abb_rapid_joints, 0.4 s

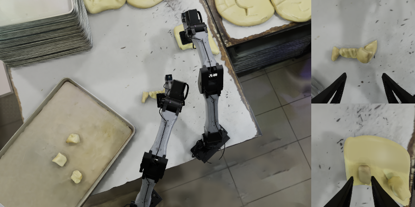R joints -33 137 122 -58 -1 -6, 453 -518 62, 26 -14 -96, -45 -89 1, 42. L joints -60 132 123 -60 -9 -22, 284 -222 108, 30 -22 -93, -61 -79 -1, 79. Camera 96 46 1459, 15 -15 -98, -68 -73 0
T_ROB_R: MoveAbsJ [-32.6,137.4,122.5,-58.1,-0.9,-6.2], vmax, fine, tool0;
T_ROB_R: g_MoveTo 41.9;
T_ROB_L: MoveAbsJ [-60.4,132.2,122.8,-60.4,-8.8,-21.9], vmax, fine, tool0;
T_ROB_L: g_MoveTo 79.0;

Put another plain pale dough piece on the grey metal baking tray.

T_ROB_R: MoveAbsJ [-32.6,134.6,124.0,-62.4,-1.6,-6.3], vmax, fine, tool0;
T_ROB_R: g_MoveTo 42.8;
T_ROB_L: MoveAbsJ [-60.4,132.2,123.1,-60.4,-8.8,-21.6], vmax, fine, tool0;
T_ROB_L: g_MoveTo 80.2;
